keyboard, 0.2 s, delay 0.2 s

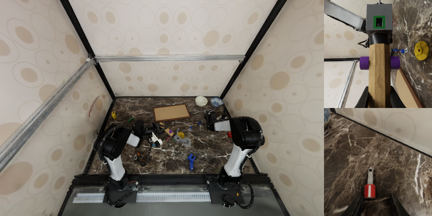R 476 782 460, 68 60 42, 54 -3 -84, 38. L 23 658 353, 98 5 18, -5 100 -1, 28. Camera 799, 0 77 63, 100 0 0

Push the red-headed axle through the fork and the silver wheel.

R> d2 f2 w2 x1 L> x28
